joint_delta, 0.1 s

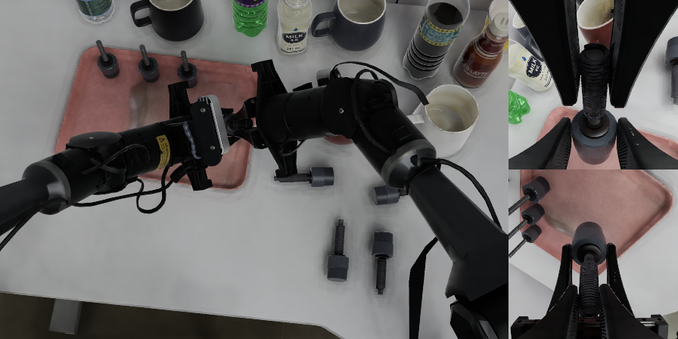R joints 31 110 -86 33 45 75, 359 28 181, 19 59 -78, -83 -33 -44, 13. L joints -26 98 -50 66 -16 -19, 374 55 134, 55 -58 -60, -83 -32 -45, 32. Camera 21 -26 950, 34 4 -94, 12 -99 0

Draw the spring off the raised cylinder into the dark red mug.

R476420501450568530487 L502504499491499501486
